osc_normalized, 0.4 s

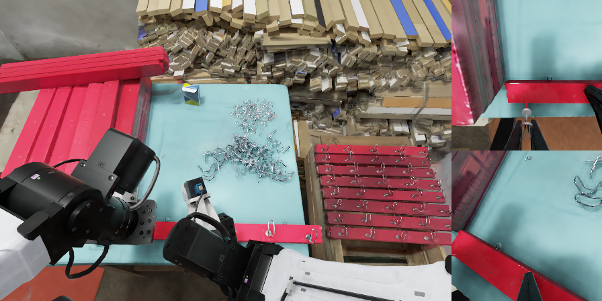R 182 73 29, 52 44 -74, 41 -88 -24, 0. L 169 166 83, 15 1 -99, -1 -100 -1, 11. Camera 56 5 569, 48 1 -88, 1 -100 0

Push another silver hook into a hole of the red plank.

[0.000, 0.000, 0.000, 0.000, 0.000, 0.000, 1.00, 0.011, 0.008, -0.031, 0.000, 0.000, 0.000, 1.00]
